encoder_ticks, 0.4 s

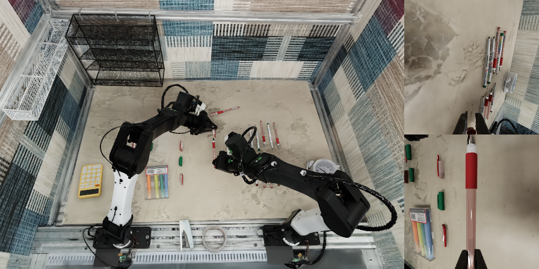R joints 43 81 44 -12 -9 54, 255 -39 90, 36 54 -76, -3 -81 -59, 8. L joints -26 127 92 -17 46 -46, 424 -35 76, 5 -83 -56, 3 -56 83, 9. Camera -142 30 980, 51 -2 -86, -2 -100 1
2538,2975,2545,1917,1950,2661,8,1754,3494,3089,1855,2567,1530,9

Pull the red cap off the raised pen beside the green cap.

2610,2877,2486,1834,1965,2699,0,1780,3590,3290,1722,2525,1581,0
